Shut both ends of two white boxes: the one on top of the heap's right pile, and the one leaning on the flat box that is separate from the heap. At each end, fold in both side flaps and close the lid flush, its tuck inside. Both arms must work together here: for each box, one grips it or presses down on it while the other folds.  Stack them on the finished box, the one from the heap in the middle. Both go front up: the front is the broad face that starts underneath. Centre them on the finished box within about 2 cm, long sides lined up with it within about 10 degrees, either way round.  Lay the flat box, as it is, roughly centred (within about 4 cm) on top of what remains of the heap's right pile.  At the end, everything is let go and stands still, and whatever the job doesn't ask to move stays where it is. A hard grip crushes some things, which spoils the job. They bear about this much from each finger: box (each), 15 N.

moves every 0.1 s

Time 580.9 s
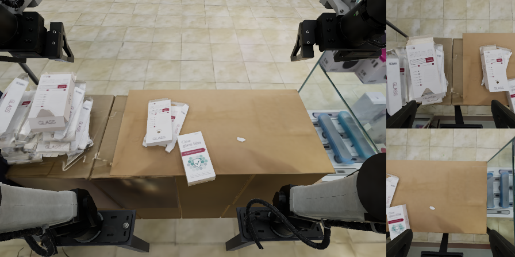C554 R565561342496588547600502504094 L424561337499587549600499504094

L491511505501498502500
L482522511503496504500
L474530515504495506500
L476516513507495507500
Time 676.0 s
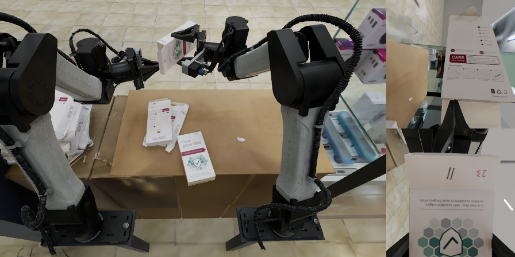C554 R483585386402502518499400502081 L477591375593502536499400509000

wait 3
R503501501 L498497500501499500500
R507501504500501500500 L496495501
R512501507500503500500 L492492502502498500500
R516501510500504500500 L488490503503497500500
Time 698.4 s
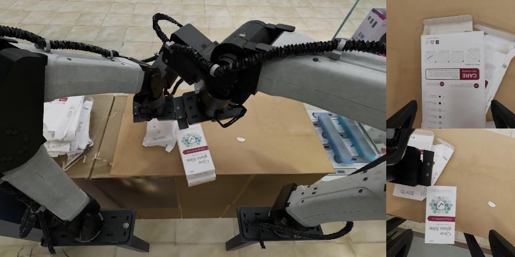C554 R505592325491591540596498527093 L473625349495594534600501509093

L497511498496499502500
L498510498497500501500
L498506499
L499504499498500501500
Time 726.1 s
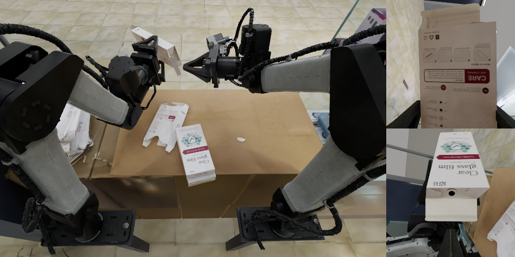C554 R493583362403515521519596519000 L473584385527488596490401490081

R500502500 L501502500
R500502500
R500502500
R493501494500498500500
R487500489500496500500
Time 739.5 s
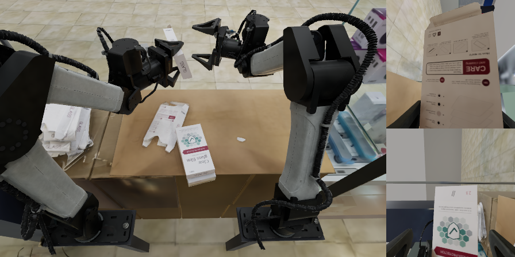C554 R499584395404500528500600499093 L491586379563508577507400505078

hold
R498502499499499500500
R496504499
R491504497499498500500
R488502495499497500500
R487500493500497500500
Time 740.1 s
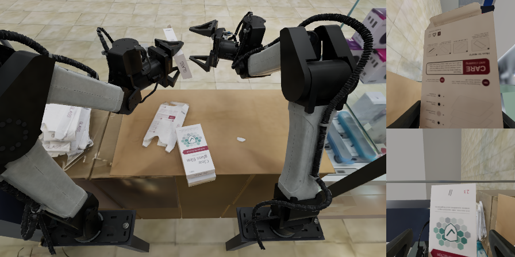C554 R496585394403500526500600498093 L491586379563508577507400505078

R488499493500497500500
R489499494500497500500
R489499494500497500500
R488499493500497500500
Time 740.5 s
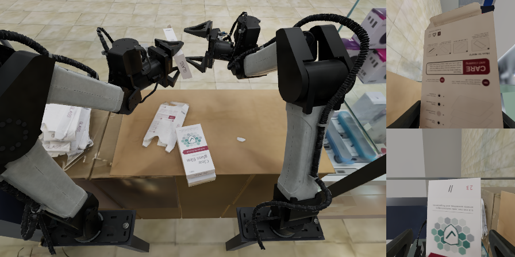C554 R492585392403500522500600498093 L491586379563508577507400505078

R488500493500497500500
R488500492500497500500
R488500493500497500500
R489500493500497500500
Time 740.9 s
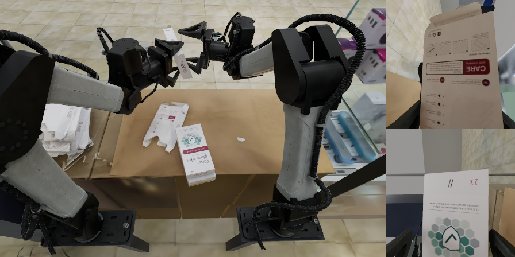C554 R488585390402500519500600498093 L491586379563508577507400505077

R488500492500497500500
R490500493
R491500494500498500500
R494500496
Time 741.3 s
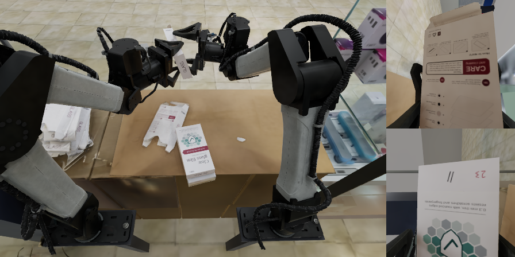C554 R484585388401500516500600498093 L491586379563508577507400505077

R497500497500499500500
R499500498
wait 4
R500500499500499500495
R500500499500499500495
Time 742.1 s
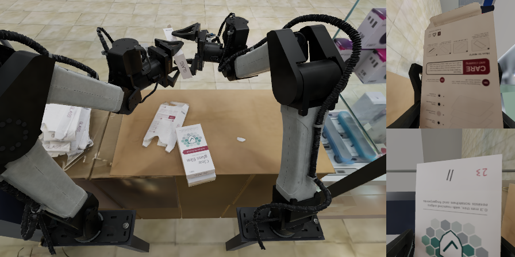C554 R484585388401500516500600498091 L491586379563508577507400505077

R500500499500499500495
R500500499500499500495
R500500499500499500495
R500500499500499500495
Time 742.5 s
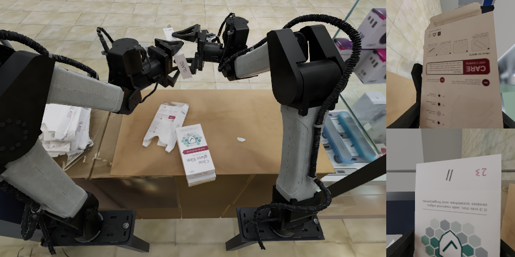C554 R484585388401500516500600498084 L491585379563508577507400505077

R500500499500500500495
R500500499500500500495
R500500500500500500495
R500500500500500500495
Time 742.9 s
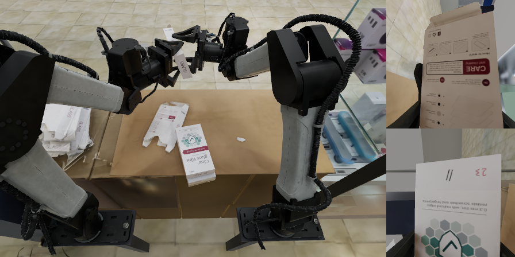C554 R484585388401500516500600498078 L491585379563508577507400504077

R500500500500500500495 L500500500500500500514
R500500500499500500495 L500500500500500500511
R500500500499500500495 L499501500500500500511
R500500499499500500495 L498501501500500500505
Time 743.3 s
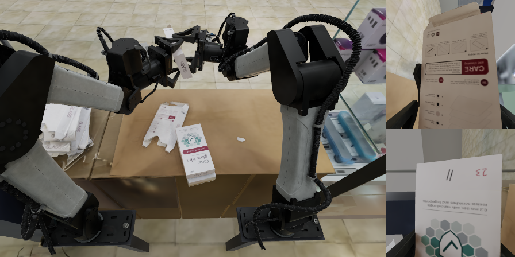C554 R484585388401500516500600498077 L491585379563507577507400504092

R500500500500500500508 L489501504500498500500
L481502508499495500500
L468502513499492500500
L459501516499490500500
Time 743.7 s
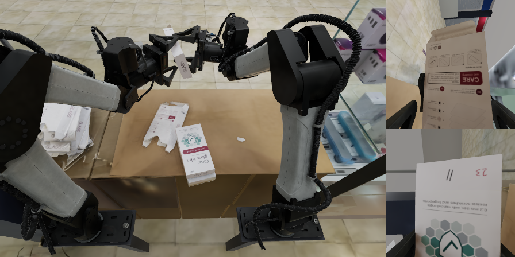C554 R484585388401500516500600498077 L485585381559507580507400504093

L466501513499492500500
L465501511499492500500
L464500511500491500500
L466500510500492500500
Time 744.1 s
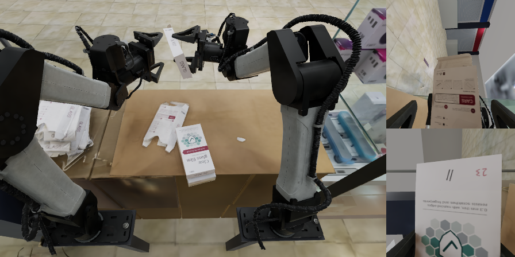C554 R484585388401500516500600498077 L474585385551507586506400505093

R500500500522500497500 L469501504500499502495
R500500499544500493500 L475501498500507504495
R500500500563500489500 L476501493500513505495
R500501500574500488500 L479502490499517506495
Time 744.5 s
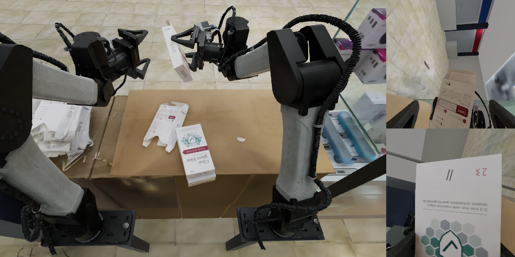C554 R484585387401500516506594534077 L463583387553506585509400501087

R500501500579500487500 L483505487498519507495
R500501500581500486500 L485508486497520507495
R500501500582500486500 L488510484496520507495
R500501500583500486500 L490512484496520506495
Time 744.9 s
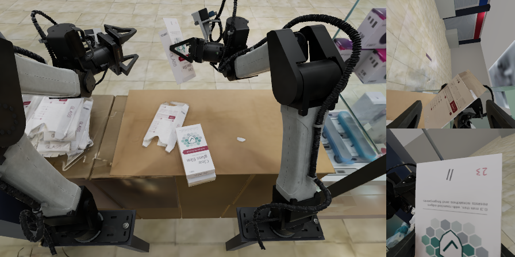C554 R484584387401501516515545588077 L456580385564507576516401496080

R500501499583500486500 L494513482495520506495
R500501500583500486500 L497515482495519506495
R500501500583500486500 L501516482494518506495
R500501499583500486500 L504516481494517505495
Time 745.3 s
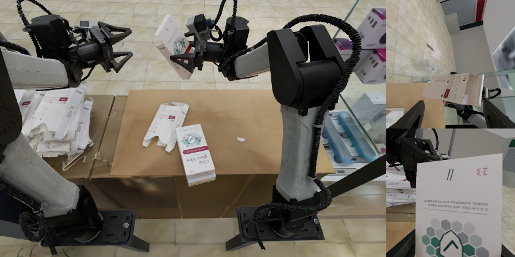C554 R484585387401502516516478596077 L454578383574509567522403489074

R500501499583500486500 L506516481494515505495
R500502500582500486500 L506516480495514504495
R500502499582500485500 L507517481494512503495
R500502499581500485500 L508516483494511502495
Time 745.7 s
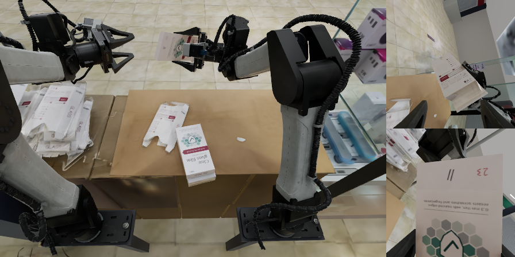C554 R484585387402501518506409542077 L456579379581513557527405484066

R500502499559500489500 L511518485493509501495
R500502499536500493500 L513521487492507500495
R500502499518500496500 L516525489490506499495
R500502499508500498500 L517528491489505498495
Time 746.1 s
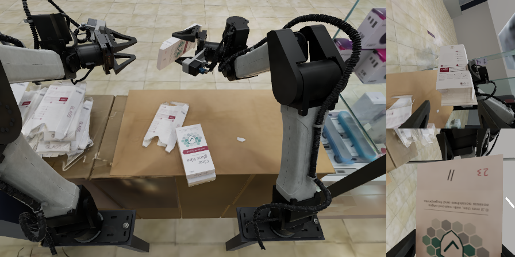C554 R484585387402501518500400504077 L459580377584515553528406482059

R500502499503500499500 L516530492488504498495
R500502499 L510529492488502498495
R500502499 L508529493488501498495
R500502499 L507529493488500498495
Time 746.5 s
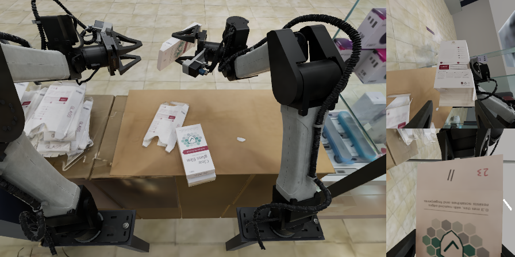C554 R484585387402501518499400501077 L462582377585515550528406482052

R500502499 L508532493488500498495
R500502499 L508533494488499498495
R500502499 L507532495488499498495
R500502499 L507530496488498498495
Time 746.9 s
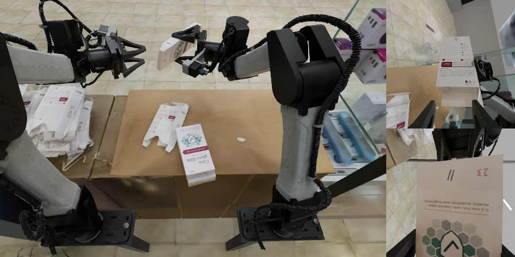C554 R484585387402501518499400501077 L464584376586516549527405484046

R500502499 L504527496489498498495
R500502499 L503525496489498498495
R500502499 L501524496490498498495
L501524495490499499495
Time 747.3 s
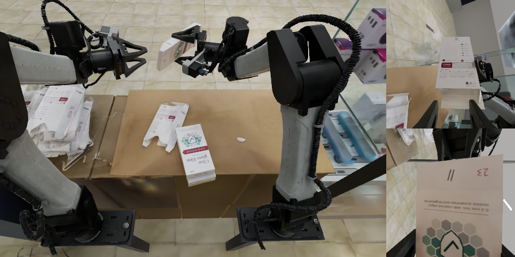C554 R484586387402501518499400501077 L465585377586516549526405484039

L501525495490499499495
L501525495489499499495
L501523495490499499495
L501515496492499499495
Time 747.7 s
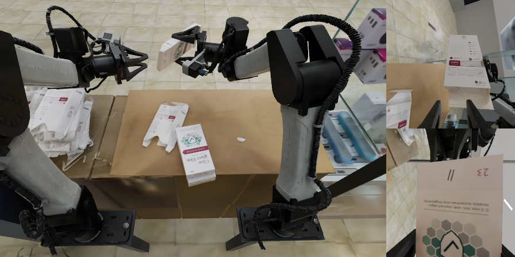C554 R484586386402501518499400502077 L465589376585517549526404489032

L501507497495500499495
L500503498497500499495
L500502499498500500495
L500501499499500500495
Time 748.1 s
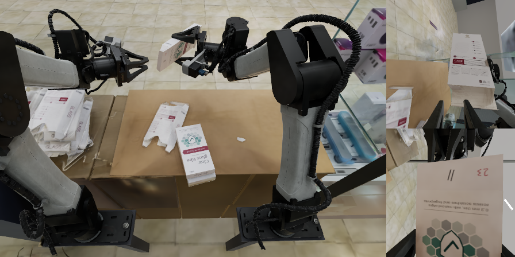C554 R484586386402501518499400502077 L465591376585519549526404493025

L500500499499500500495
L500499500501500500495
L500499500501500500495
L500499500501500500495
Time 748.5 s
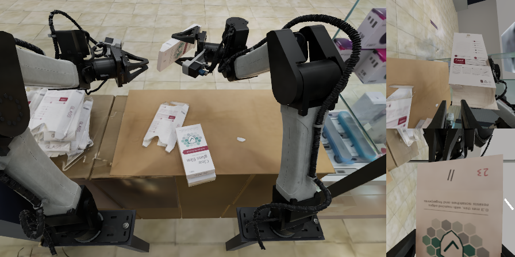C554 R484586386402502518499400503077 L465591375585519548525403494017

L500498500501500500495
L500498500501500500495
L500498500501500500495
L500498500501500500495
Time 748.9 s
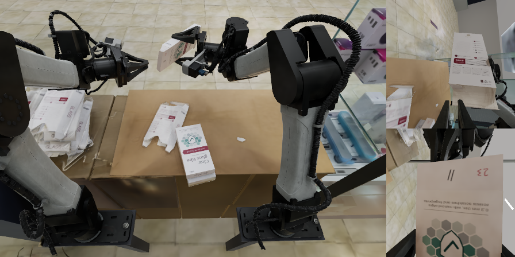C554 R484586386402502518499400503077 L465591375585520548525403494009

L500498501501500500495
L500498501501500500495
L500498501
L500498501
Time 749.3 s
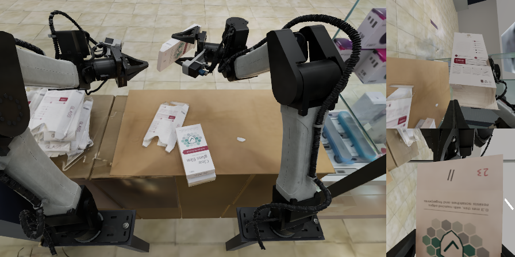C554 R484586386402502518499400503077 L465591375585519548525403494000

L500498501
R498499499 L506498499501502500500
R496499497501499500500 L512499497501503500500
R495499497 L514500497501504500500
R495499497501498500500 L512501497500504500500
R496499497 L509502498
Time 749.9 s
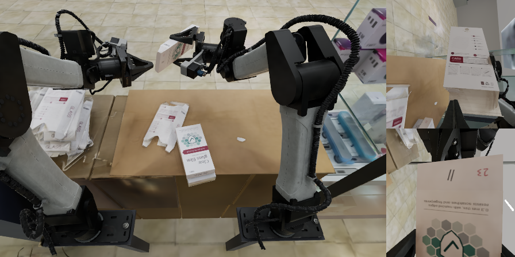C554 R482586385401502516499400503077 L469591374587519545525403493000

R496499498 L508502498500502500500
R497499499 L506502498
R497499499 L506502498500502500500
R498499499 L506502498
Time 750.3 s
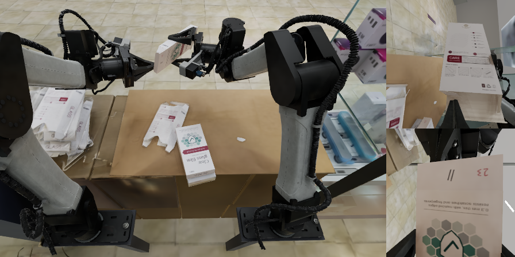C554 R481586385401502516499400503077 L471591374588519543525403492000

R499499499 L505502499
R497499498501499500500 L504502499
R495499497 L503501499500501500500
R494498497 L502501499
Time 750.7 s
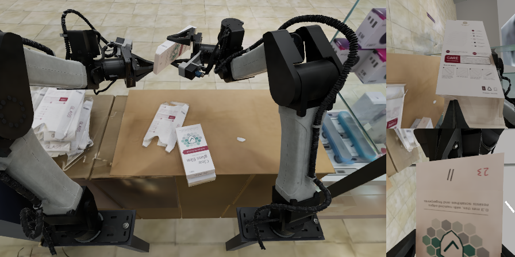C554 R480586384401502515499400503077 L473591373589519543525403492000

R496498498
R498498499
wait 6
R500498500
R500498500
R500498500
R500498500
R500498500
R504498502 L499499500
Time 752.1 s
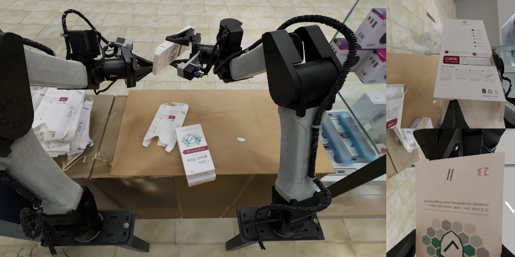C554 R480587384401502515499400503077 L473591373589519542525403492000

R508498505501501500500 L498497500501500500500
R512498508501502500500 L494495501502499500500
R516498510501503500500 L490493502502498500500
R522498514500505500500 L491489501503498501500
R529498518500506500500 L493485499505499501500
R526498516500506500500 L496474496508499501500
R520498512500504500500 L498463492510500501500
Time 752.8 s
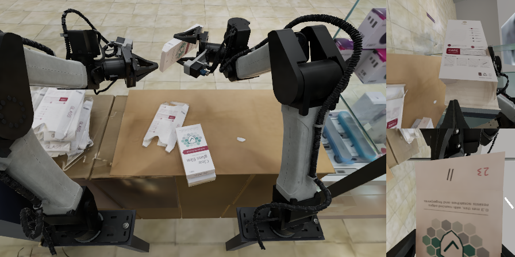C554 R486587388402502520499400502077 L473590373589519542525404490000

R509498505 L500451488514500501500
R503498502500500500500 L501445485516500501500
R499498499500499500500 L500448485515500501500
R496498497500498500500 L499453485514499501500
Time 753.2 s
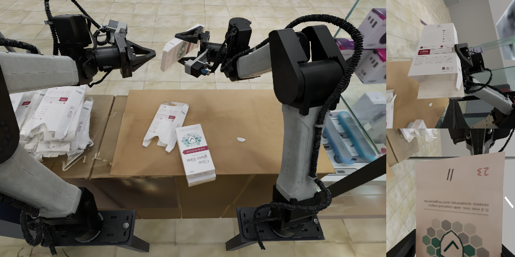C554 R486587388402502520499400503077 L473578370589514544526406478000

R492498495500497500500 L499462487511500501500
R486498491500496500500 L500469488509500501500
R483498489500495500500 L502478491506501501500
R483498489500495500500 L505484492504501500500
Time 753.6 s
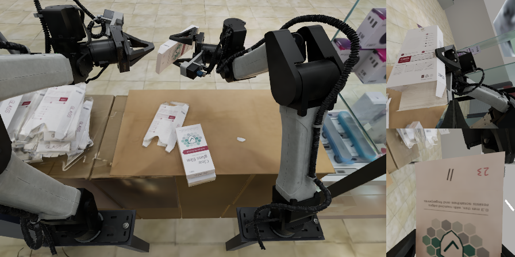C554 R481587385401502516499400503077 L473572368589511545526408471000

R488498492500496500500 L504491495502501500500
R493497495 L501496498500500500500
R499497499 L499503501498500500500
R502497501 L499508504497500500500
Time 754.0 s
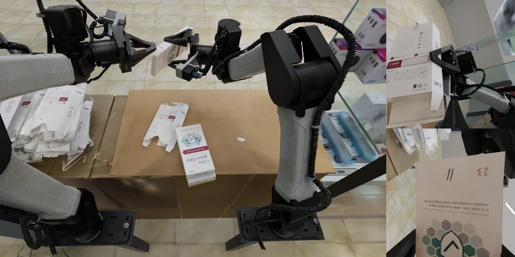C554 R478587383401502513498400503077 L475572367589511544526408471000

R503497502 L499509504496500500500
R505497503 L500511504495500500500
R506497504 L501509503496500500500
R506497505501501500500 L501509503496500500500
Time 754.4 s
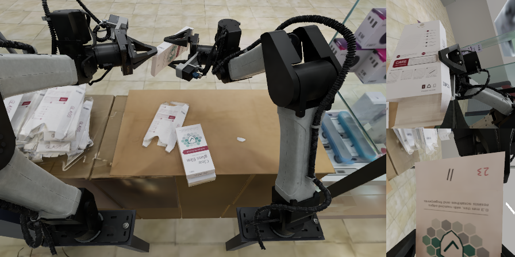C554 R478587383401502513498400503077 L475575368589513543526407474000

R506497505 L501509503496500500500
R506497504 L500509503496500500500
R506496504 L500509503496500500500
R506496504 L499509503496500500500
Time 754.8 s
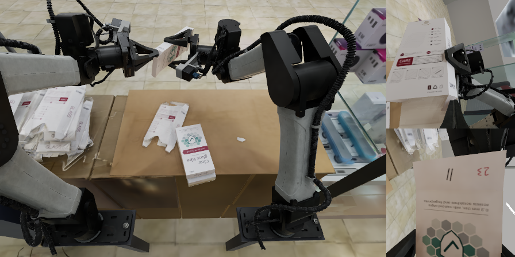C554 R478587383401502514498400503077 L475577369590514542525406476000

R506496504 L499507503497500500500
R506495504 L499505502
R506495504 L499502501
R506495504
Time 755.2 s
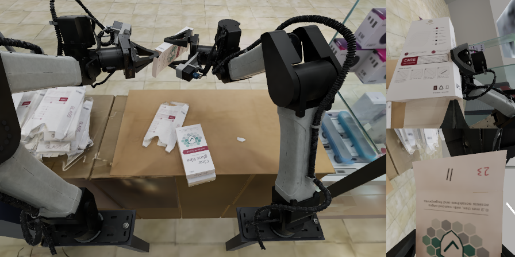C554 R478587383401503514498400503077 L475579370590514542525406478000

R506495504
R504495504
R502495502
R499495500
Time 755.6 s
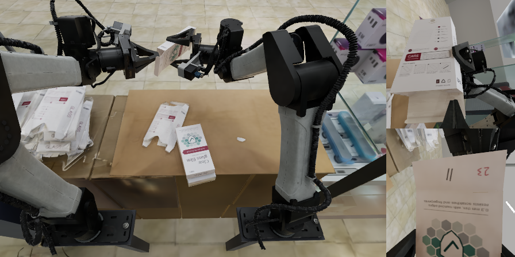C554 R480587384401502515498400503077 L475579369590515542525406479000

R499496500
R499498499 L499499501
L499498501
L500498501
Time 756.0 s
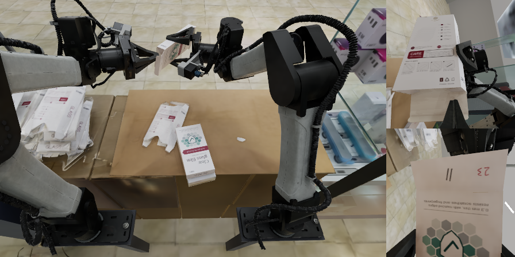C554 R480586384401502515498400502077 L475580369590515542525405479000

L500498501
L500497501
L500497501
L500497501
R498500499 L499498502
R496500498 L497500502500499500500
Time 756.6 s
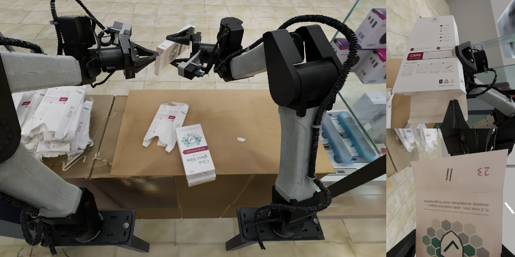C554 R480586384401502514498400502077 L475579370590515542525406479000

R495500497 L498501501
R494500496500499500500 L499502501
R494500496 L499502501
R492500495500499500500 L499501501
R493500495
R494500496
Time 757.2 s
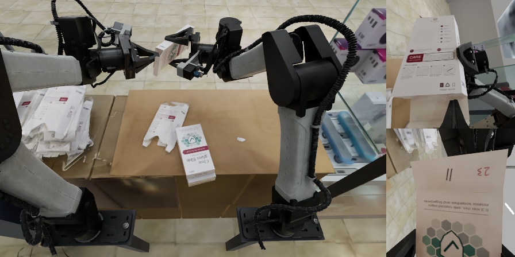C554 R479586383401502513498400502077 L475580370590515542525406479000

R496500497
R496500498
R496500498
R496500498
R497500498
hold
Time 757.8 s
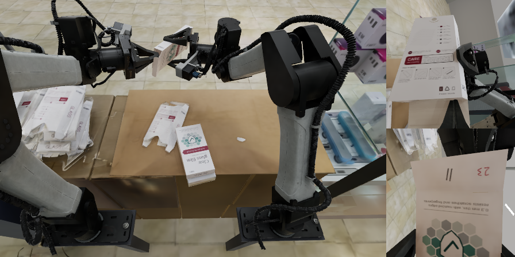C554 R478586383401502513498400502077 L475580370590515542525406479000

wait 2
R505500503 L497502502499499499500
R509500506500502500500 L494504503
R514500509500503500500 L489507506498497500500
R517500511500504500500 L485509507498496500500
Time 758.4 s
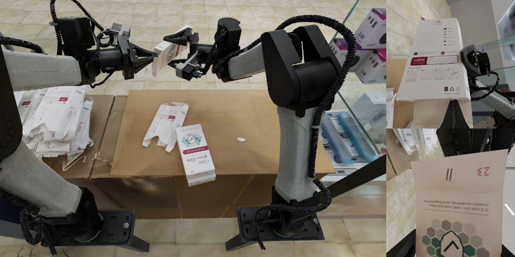C554 R478586383401502513498400502077 L473581371589515543526405481000

R523500515500506500500 L489509506498497500500
R528500518500507500500 L495509503498499500500
R529500518500507500500 L506510500497502500500
R526500516500506500500 L512510498497503500500
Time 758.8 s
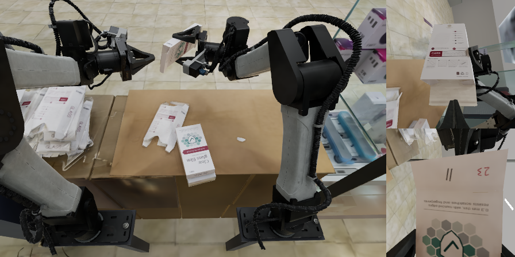C554 R485586388402502519498400502077 L472583372588516545526405484000

R521500512500505500500 L515509497498504500500
R515500509500504500500 L516506495498504500500
R511500506500503500500 L515503495499504500500
R510500505 L513502495500504500500
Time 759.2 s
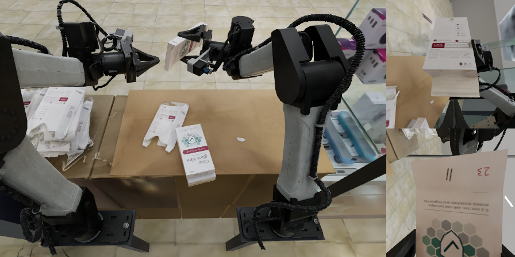C554 R488586389402502521498400502077 L475585371589517541525404485000

R510500505 L512502495500503500500
R510500505 L512501495500503500500
R510500505 L512501495500504500500
R509500505500502500500 L510501496
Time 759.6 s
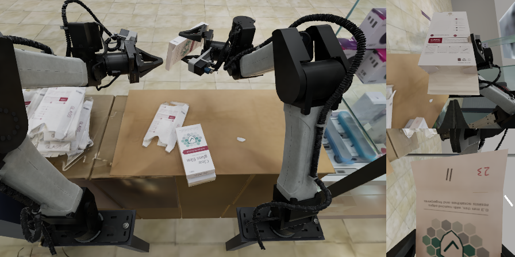C554 R489586390402502522498400502077 L478585370590517539525404484000

R509500505 L507501497
R508500505 L506501497
R507500504 L505501498
R507500504 L505501498
R507500504 L505501498
R506500504 L505501498
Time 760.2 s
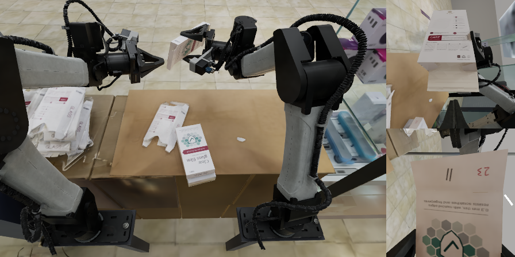C554 R490586391403502523498400502077 L479585370591517538525404484000

R504500502 L504501498
L502501499
hold
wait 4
L507500497500502500500
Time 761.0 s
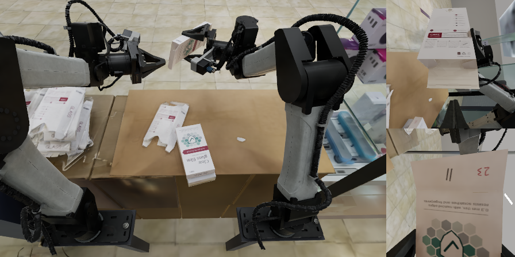C554 R491586391403502524498400502077 L479585369591517537524404484000

L512499494500503500500
L513499494500504500500
R496500498 L506499497
R493500496500499500500 L498499500500500500500
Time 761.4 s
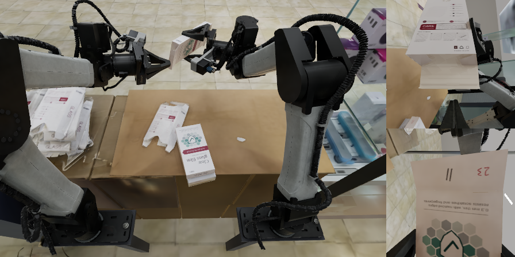C554 R491586391403502524498400502077 L483585368592517534524404483000

R491500495 L496499501
R491500494500498500500 L496499501500499500500
R489500493 L496499501
R488500493500497500500 L496499501
R489500493 L495499501
